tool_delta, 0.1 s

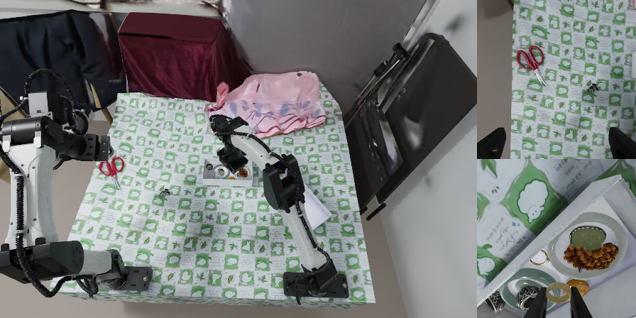R -2 890 541, -1 100 0, 68 1 -74, 22. L -391 635 438, 2 89 45, 100 -2 -1, 94. Camera 932, 2 83 55, 100 -3 0

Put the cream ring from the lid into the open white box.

R500499505502501500489 L500500500
